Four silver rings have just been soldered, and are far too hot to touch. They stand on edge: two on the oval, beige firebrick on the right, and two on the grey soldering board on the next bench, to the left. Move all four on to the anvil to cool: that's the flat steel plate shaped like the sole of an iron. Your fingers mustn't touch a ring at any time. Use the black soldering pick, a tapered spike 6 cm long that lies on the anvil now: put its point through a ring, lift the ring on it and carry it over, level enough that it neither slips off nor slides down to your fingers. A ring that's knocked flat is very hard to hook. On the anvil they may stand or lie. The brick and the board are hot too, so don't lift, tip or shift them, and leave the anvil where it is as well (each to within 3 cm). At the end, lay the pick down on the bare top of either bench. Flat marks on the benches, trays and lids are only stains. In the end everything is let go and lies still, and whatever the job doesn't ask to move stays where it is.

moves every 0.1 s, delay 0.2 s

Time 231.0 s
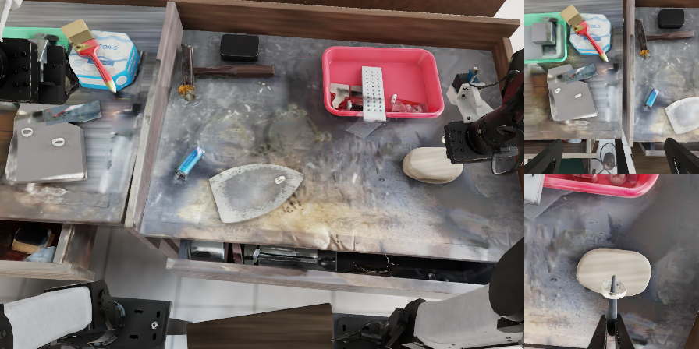C567 R584654325500598521599498511010 L426604326503588548600500495095

R434507486495491502492
R436506486496492501492
R437507486496493500492
R439507486496494499492
R441507487496494499492
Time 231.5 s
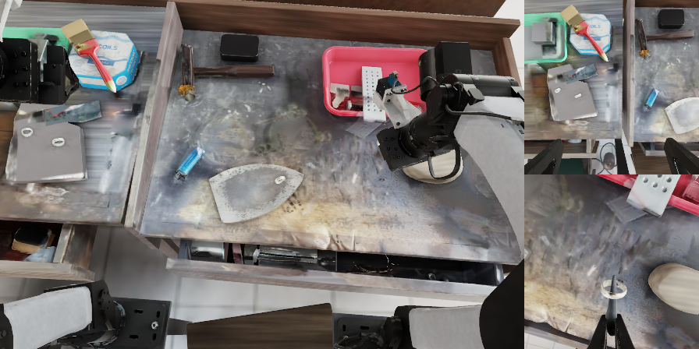C567 R555653322492598519594501533010 L426604326503588548600500495095

R443507489497495498492
R443507491497495497492
R442507495498494497492
R441507498498494497492
R442510499498493497492
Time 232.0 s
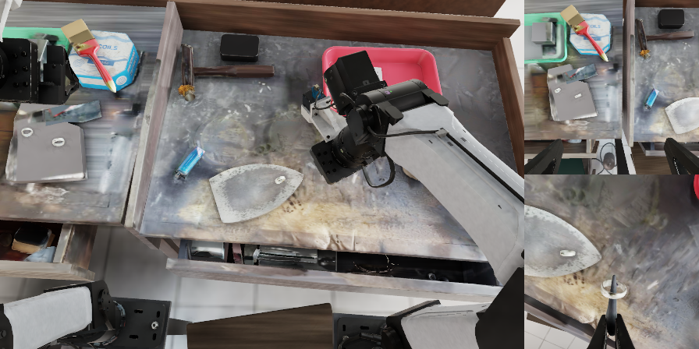C567 R527654317488598516587502550010 L426604326503588548600500495095

R442513499499492497492
R450520499499494496492
R457526500499495496492
R471533503498499495492
R479537505498502495492
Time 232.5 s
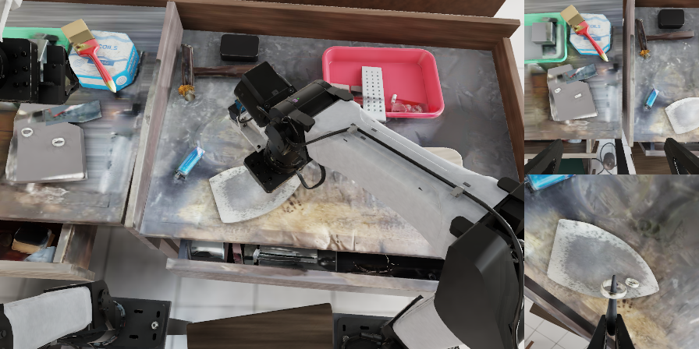C567 R502656314486598512577503564010 L426604326503588548600500495095

R489536506498504495492
R495533506499504496492
R498527505500504496492
R501524504500503497492
R504525501500503496492
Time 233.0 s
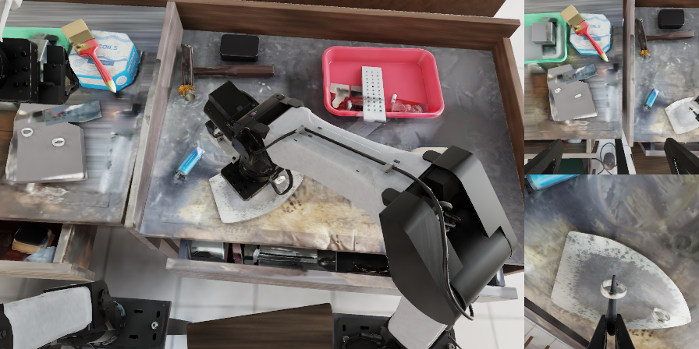C567 R494667314488599508575504566010 L426604326503588548600500495095

R506527498499502495492
R506524498498502495492
R506520498498502495492
R506517498498502495492
R507516497498502495492
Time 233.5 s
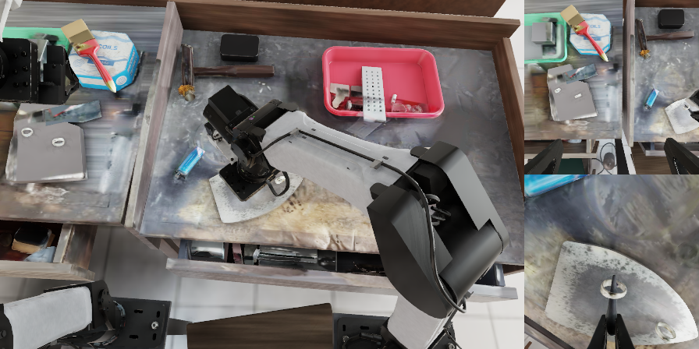C567 R493670315487599510576504565010 L426604326503588548600500495095

R507516497498502495492
R507516497498502495492
R506514496498502495492
R505509497499502497492
R502503499
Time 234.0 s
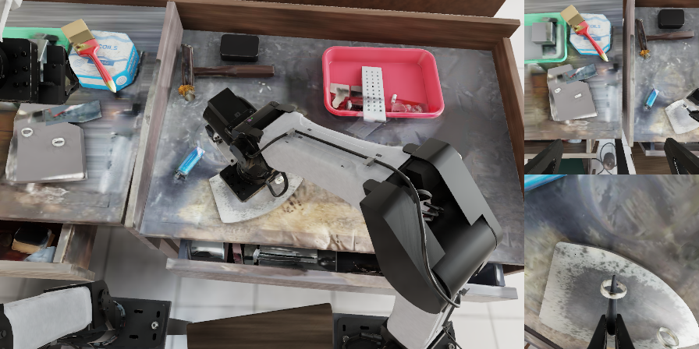C567 R494673315489599509576502565010 L426604326503588548600500495095

hold
hold
hold
hold
hold
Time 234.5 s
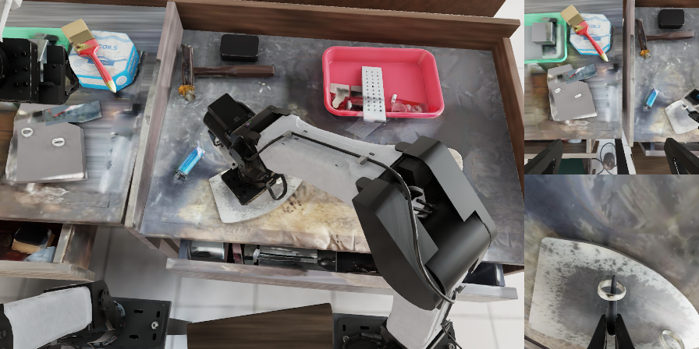C567 R495675315492599508577501563010 L426604326503588548600500495095

R501499498499500500492
R501499496498500500492
R505500492496499498492
R508500487494500497492
R510500484493500496492
R511500484493500495492
R510500486493500496492
R509499486494499497492
R508499487494499497492
R508499486494499497492
